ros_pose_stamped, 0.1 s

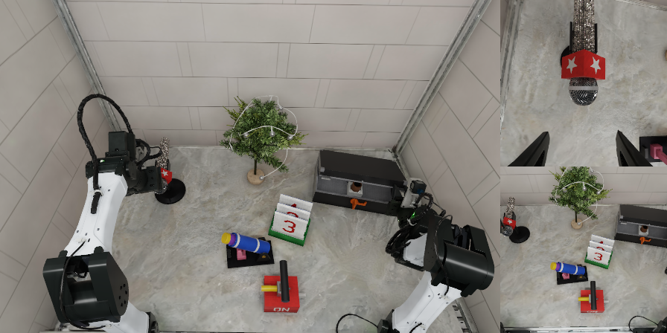R 433 -440 152, 99 -16 -6, 16 99 -2, 31. L 386 341 226, 51 -3 -86, 12 -99 10, 66. Camera -129 54 922, 65 -1 -76, 0 -100 1
right_pose: {position: {x: 0.4327, y: -0.4405, z: 0.1519}, orientation: {x: 0.050, y: 0.726, z: -0.061, w: 0.683}}
right_gripper: {position: 0.0313}
left_pose: {position: {x: 0.3856, y: 0.3414, z: 0.2256}, orientation: {x: 0.962, y: 0.070, z: 0.260, w: 0.033}}
left_gripper: {position: 0.0662}

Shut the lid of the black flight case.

right_pose: {position: {x: 0.4248, y: -0.4411, z: 0.1091}, orientation: {x: 0.056, y: 0.742, z: -0.057, w: 0.665}}
right_gripper: {position: 0.0273}
left_pose: {position: {x: 0.3856, y: 0.3414, z: 0.2256}, orientation: {x: 0.963, y: 0.070, z: 0.259, w: 0.032}}
left_gripper: {position: 0.0673}
